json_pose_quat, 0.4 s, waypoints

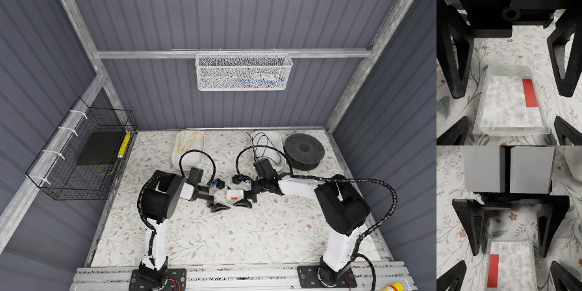R 308 9 50, 1 79 -61, 100 -4 -3, 93. L 309 40 16, -6 -94 -35, -100 6 3, 93. Camera -111 92 897, 64 -1 -77, -2 -100 0
{"right": {"position": [0.308, 0.009, 0.050], "rotation": [0.314, -0.650, -0.618, -0.310], "gripper": 0.093}, "left": {"position": [0.309, 0.040, 0.016], "rotation": [0.423, 0.570, -0.591, 0.384], "gripper": 0.093}}

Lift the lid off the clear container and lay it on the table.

{"right": {"position": [0.310, 0.006, 0.045], "rotation": [0.303, -0.656, -0.618, -0.310]}, "left": {"rotation": [0.423, 0.568, -0.589, 0.389]}}
